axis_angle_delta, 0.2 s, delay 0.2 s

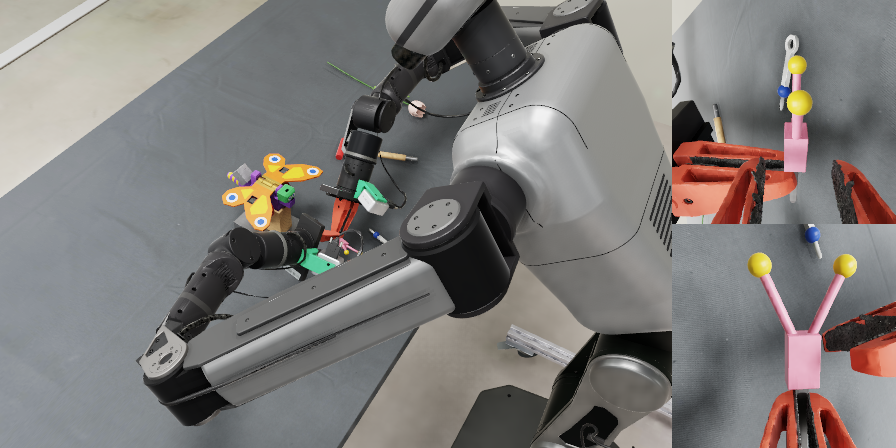R 295 -6 68, -7 72 -69, 44 65 63, 5. L 285 32 81, -27 -79 -55, 7 55 -83, 29. Camera -115 694 983, 34 -58 -74, -86 -50 0

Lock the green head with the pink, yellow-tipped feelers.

right position: 0.0 0.0 0.0; gripper: 0.0
left position: -0.4 -0.8 -0.5; rotation: -0.61 0.77 -0.18 0.4; gripper: 2.8
